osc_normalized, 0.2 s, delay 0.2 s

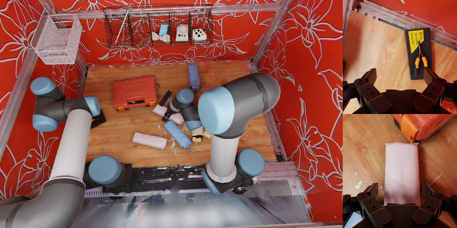R 352 38 27, 19 32 -93, 85 -53 -1, 82. L 254 484 179, 0 0 -100, 94 35 0, 85. Camera -188 29 1033, 47 -1 -88, -5 -100 -1

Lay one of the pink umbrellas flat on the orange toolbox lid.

[-0.007, 0.002, 0.005, -0.002, -0.005, 0.003, 0.62, 0.000, 0.000, 0.000, 0.000, 0.000, 0.000, -1.00]
